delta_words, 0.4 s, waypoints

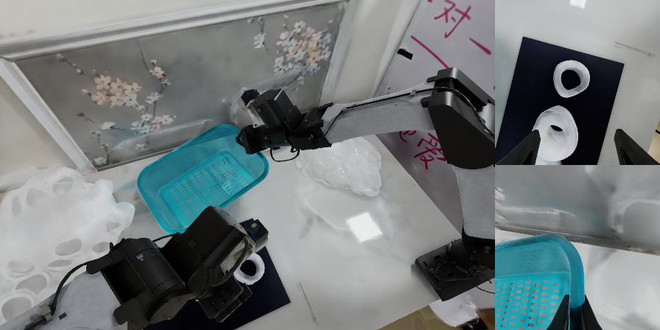R -17 573 494, -62 64 46, 75 31 58, 12. L -34 531 129, 31 92 23, 60 0 -80, 73. Camera 655, 0 82 58, 100 0 0

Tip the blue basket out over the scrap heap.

R left 5 away 2 tipnear 1 cw 1 tipleft 3 close 12 L right 0 tipaway 0 open 1
